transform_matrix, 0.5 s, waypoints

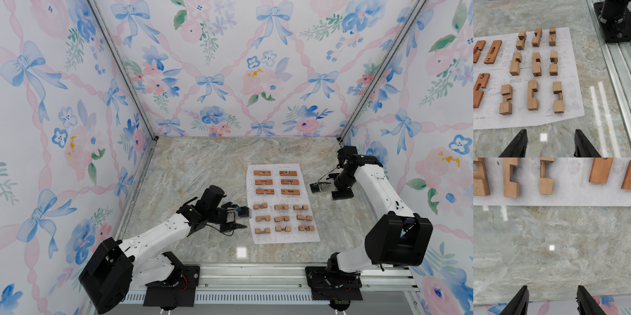R 281 -337 145, 10 -4 -99, 99 6 10, 44. L 169 36 130, 7 -82 -56, -99 0 -12, 43. Camera -123 67 879, 63 0 -78, 0 -100 1
right matrix: -0.053 0.993 0.102 0.281 0.998 0.058 -0.039 -0.337 -0.044 0.100 -0.994 0.145; gripper: 0.044
left matrix: -0.102 -0.993 0.067 0.169 -0.565 0.002 -0.825 0.036 0.819 -0.122 -0.561 0.130; gripper: 0.043

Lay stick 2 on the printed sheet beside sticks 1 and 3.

done
